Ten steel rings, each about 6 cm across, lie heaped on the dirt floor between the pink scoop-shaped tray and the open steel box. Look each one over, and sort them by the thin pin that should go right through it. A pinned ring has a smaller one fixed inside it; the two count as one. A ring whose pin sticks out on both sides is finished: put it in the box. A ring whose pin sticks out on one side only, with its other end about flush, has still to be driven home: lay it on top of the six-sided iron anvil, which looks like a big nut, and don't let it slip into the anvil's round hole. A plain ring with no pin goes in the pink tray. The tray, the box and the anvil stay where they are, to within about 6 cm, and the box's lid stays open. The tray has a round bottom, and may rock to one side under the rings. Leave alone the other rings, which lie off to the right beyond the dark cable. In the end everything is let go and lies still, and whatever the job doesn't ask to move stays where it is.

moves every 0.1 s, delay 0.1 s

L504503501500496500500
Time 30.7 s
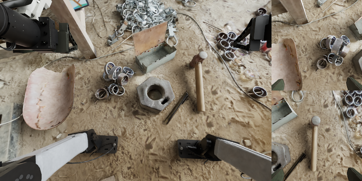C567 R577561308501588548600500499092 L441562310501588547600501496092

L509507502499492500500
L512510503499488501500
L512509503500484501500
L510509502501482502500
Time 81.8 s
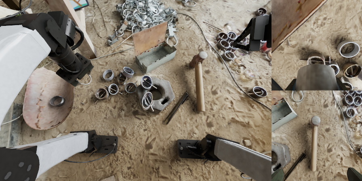C567 R577561308501588548600500499092 L437601305486599508559502581053

L465505505490527499490
L464505505490527498490
L461505505490528498490
L460505506490529497490
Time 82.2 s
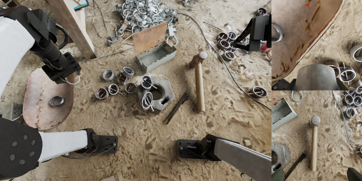C567 R577561308501588548600500499092 L426601306486599503573508568053

L473506504492523497490
L472506504492523497490
L467506503491523497490
L470506504493519498490
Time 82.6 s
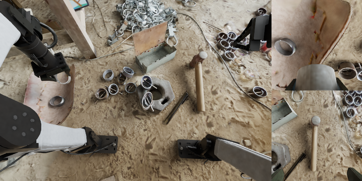C567 R577561308501588548600500499092 L413601307487599497587513548053

L468511502492520498490
L466514501491522497490
L467515501491519497490
L469524498491518497490
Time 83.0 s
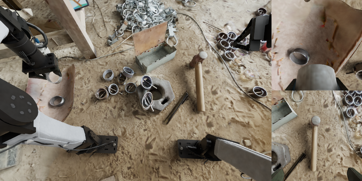C567 R577561308501588548600500499092 L402604308487599492594515532053

L472530498493517497490
L474532498494515497490
L480537495495511497490
L488539492494508496490
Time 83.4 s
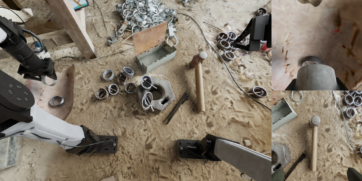C567 R577561308501588548600500499092 L394610308485598491597517518053

L494540489494506495490
L497535489494504495490
L499531489495502495490
L500528490496501496490
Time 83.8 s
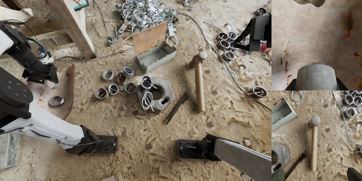C567 R577561308501588548600500499092 L392617308485598489598516514053

L500528490497501496490
L501527489496500496490
L501526489496500495490
L501525490496500496490
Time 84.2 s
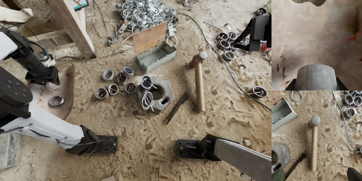C567 R577561308501588548600500499092 L391621307485598489598516513053

L501525490496500496490
L502524490496500496490
L502521490496500495490
L502519490497500495490
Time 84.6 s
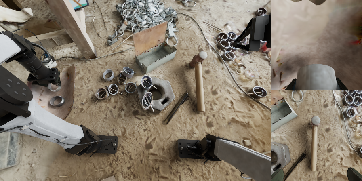C567 R577561308501588548600500499092 L391623307485598489598517513053

L502517491497500496490
L503516491497500496490
L503515491497500496490
L503515492497500496490
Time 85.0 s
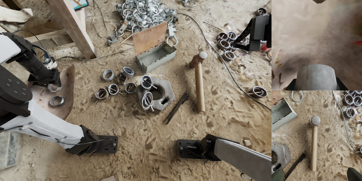C567 R577561308501588548600500499092 L391625306485598488598516513053

L503513493498500496490
L502509496499500497490
L502504499
L502501501
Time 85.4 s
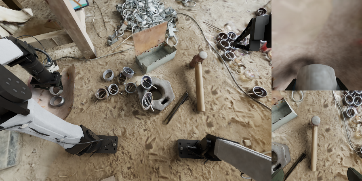C567 R577561308501588548600500499092 L391628304488598486598514513053

L502500501
hold
hold
hold
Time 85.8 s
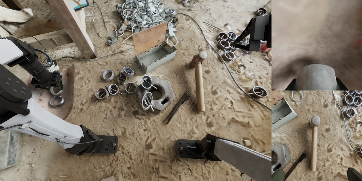C567 R577561308501588548600500499092 L391628304489598486598513513053

hold
L500500500500500500516
L500500500500500500516
L500500500500500500514
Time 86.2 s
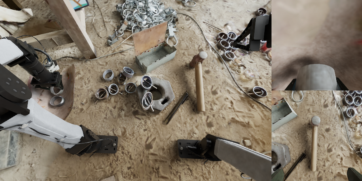C567 R577561308501588548600500499092 L391628304489598487598513513060

hold
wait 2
L501489501
L503477503
L506464507501501500500
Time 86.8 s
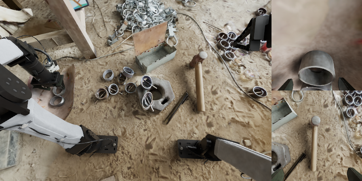C567 R577561308501588548600500499092 L392627303490598484599512512067

L508454514503502501500
L520450519505507500500
L532448524506512500500
L540458525506515498500
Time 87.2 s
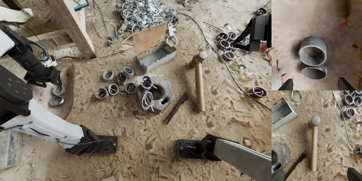C567 R577561308501588548600500499092 L397615306491598483599510506067

L542469524506516496500
L535479518505514496500
L537483516505515495500
L540483516506517495500
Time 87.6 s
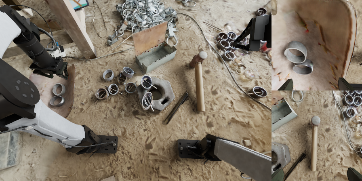C567 R577561308501588548600500499092 L408610311493599486599506491067

L536483515506515496500
L538484514505516495505
L541485513505517494505
L536485513505515495500
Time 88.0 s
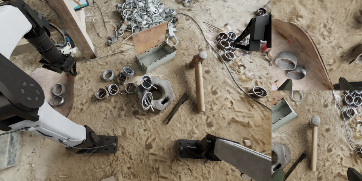C567 R577561308501588548600500499092 L419608316496599489597501475072

L538484514506516495500
L541483515506516495500
L537484513506515495500
L539484513506515495500
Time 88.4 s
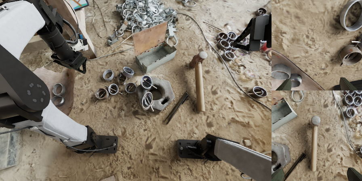C567 R577561308501588548600500499092 L429607320498600492592498461072

L540484513506516494500
L537484513506515495500
L539492513505516495500
L541500512505516495500
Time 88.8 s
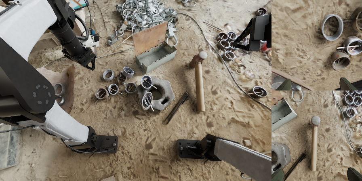C567 R577561308501588548600500499092 L439606323501600496585497448072

L538503511504515495500
L530513508503511495505
L522520504500508496505
L518524499498506497500
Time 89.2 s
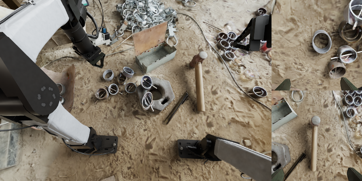C567 R577561308501588548600500499092 L448607328504600502577498437075

L515519498498505498500
L512518497497504498500
L510517497498503498500
L509517497498502498500
